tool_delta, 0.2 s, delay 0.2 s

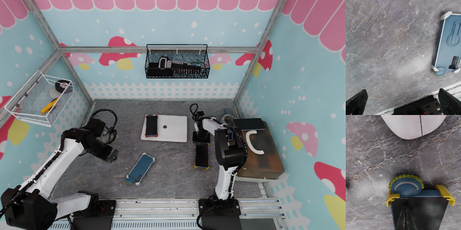R 172 865 458, 0 100 -1, 99 0 -14, 0. L -330 739 331, 7 99 14, 91 -1 -42, 100. Camera 896, 0 78 63, 100 -1 0

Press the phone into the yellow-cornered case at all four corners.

R496534489500499499500 L500500500500500500499
